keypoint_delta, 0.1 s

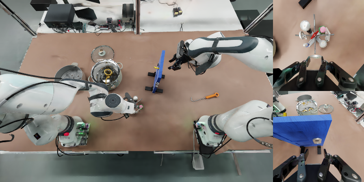R 250 717 478, -53 84 10, 20 1 98, 58. L -101 841 146, 5 100 3, 57 0 -82, 44. Camera 935, -1 94 35, 100 1 0

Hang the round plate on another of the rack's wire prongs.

R500500500501500504499500495 L500501501478501533524501467
